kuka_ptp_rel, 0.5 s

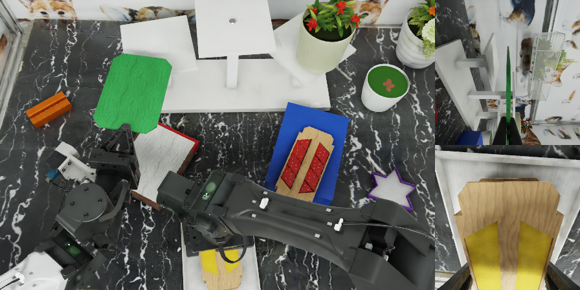R joints 63 111 81 -60 -1 53, 161 15 49, -1 0 -100, 17 -99 -1, 76. L joints -37 62 18 42 -31 -90, 316 180 212, 100 -9 -4, 4 -4 100, 3. Camera -17 6 836, 44 1 -90, 2 -100 -1

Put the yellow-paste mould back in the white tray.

R: PTP_REL {A1 -0.01, A2 0.29, A3 -0.72, A4 0.99, A5 0.01, A6 -0.01}
R: GRIP(60.3)
L: GRIP(0.0)
